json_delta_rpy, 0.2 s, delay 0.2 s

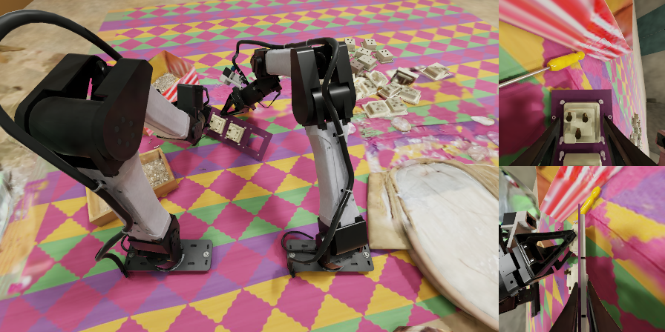R 427 80 66, -15 81 -57, 61 -38 -70, 11. L 427 169 52, 80 12 -59, 59 -36 72, 57. Camera -89 3 560, 53 -1 -85, 0 -100 1

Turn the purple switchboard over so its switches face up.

{"right": {"position": {"x": 0.7, "y": -0.4, "z": -0.8}, "rotation": {"roll": -0.2, "pitch": -0.3, "yaw": 0.0}, "grip": 0.00}, "left": {"position": {"x": 2.0, "y": -1.2, "z": 2.1}, "rotation": {"roll": -0.6, "pitch": -0.3, "yaw": -0.1}, "grip": 0.83}}
